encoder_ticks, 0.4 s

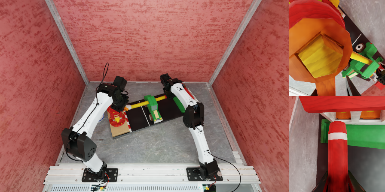R joints 21 147 143 -69 20 85, 543 -161 78, 38 -23 -90, -87 -41 -27, 28. L joints -20 94 97 -74 0 -81, 336 177 219, 30 -12 -95, 82 -47 32, 31. Camera -119 58 886, 63 -1 -78, -1 -100 1
2284,3719,3671,1267,2276,3020,28,1819,3118,3154,1205,2053,1125,31

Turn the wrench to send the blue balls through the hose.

2284,3719,3671,1267,2276,3020,0,1818,3120,3160,1210,2047,1127,30
